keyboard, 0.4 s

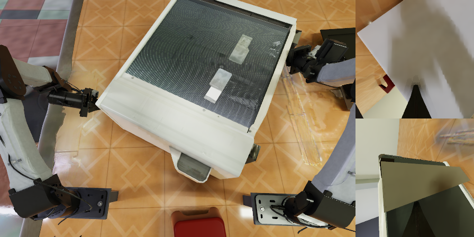R 456 605 526, -13 48 87, 27 86 -43, 0. L -308 659 306, 89 46 -1, 36 -69 62, 0. Camera 887, -1 93 36, 100 1 0

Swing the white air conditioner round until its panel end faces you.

R> f1 i1 L> d1 r2 s1
